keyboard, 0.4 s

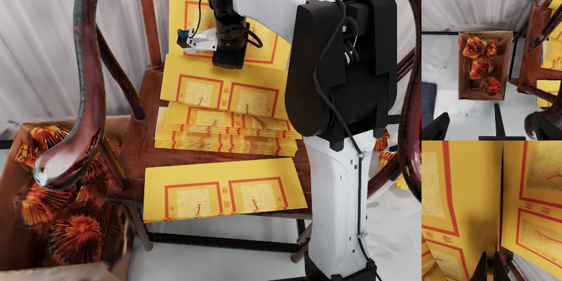R 66 433 542, 11 90 42, 17 -43 88, 9. L -332 248 270, -5 89 45, 99 0 12, 95. Camera 562, 3 81 58, 100 -4 0

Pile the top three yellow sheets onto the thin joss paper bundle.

R> d6 f41 w33 x9
